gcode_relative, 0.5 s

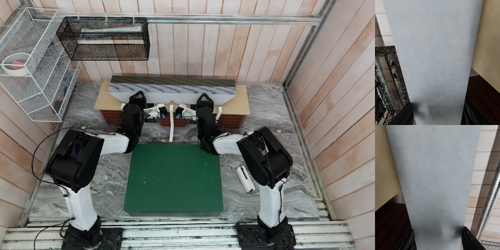R 501 -103 161, 99 -5 -15, 15 -2 99, 59. L 516 161 159, 99 -5 -17, -17 3 -99, 59. Camera -123 -11 898, 56 -2 -83, -2 -100 1

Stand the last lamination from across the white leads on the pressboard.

T1 G91 G1 X0.0 Y0.0 Z0.0 A0.0 B0.0 C0.0 S48.4
T2 G91 G1 X-0.1 Y0.6 Z0.1 A0.0 B0.0 C0.0 S48.8
